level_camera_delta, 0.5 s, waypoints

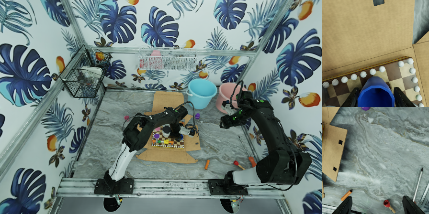R 403 648 422, -7 97 23, 97 1 25, 70. L 147 808 421, 31 94 -12, -32 -2 -95, 48. Camera 854, 2 76 64, 100 -3 0

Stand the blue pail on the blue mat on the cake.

R500500500500500500499 L490450495518485506488
